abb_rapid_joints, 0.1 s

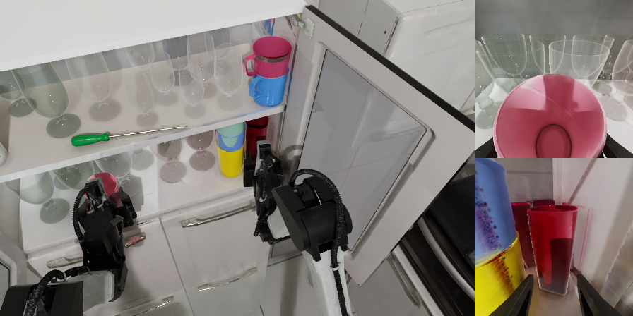R joints 1 131 53 75 16 1, 540 -273 78, 97 -25 -4, -25 -97 -1, 53. L joints -16 114 50 52 -15 -4, 512 141 116, 98 0 -19, 0 -100 2, 75. Camera -30 -9 866, 58 -20 -79, -33 -94 0
T_ROB_R: MoveAbsJ [1.0,130.8,53.2,75.2,15.7,1.3], vmax, fine, tool0;
T_ROB_R: g_MoveTo 52.9;
T_ROB_L: MoveAbsJ [-15.8,113.9,50.1,52.3,-15.4,-4.2], vmax, fine, tool0;
T_ROB_L: g_MoveTo 74.7;

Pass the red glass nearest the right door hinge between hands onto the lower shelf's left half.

T_ROB_R: MoveAbsJ [0.3,133.3,57.6,72.1,14.9,0.5], vmax, fine, tool0;
T_ROB_R: g_MoveTo 54.1;
T_ROB_L: MoveAbsJ [-14.8,116.8,53.1,51.5,-14.2,-2.6], vmax, fine, tool0;
T_ROB_L: g_MoveTo 67.5;
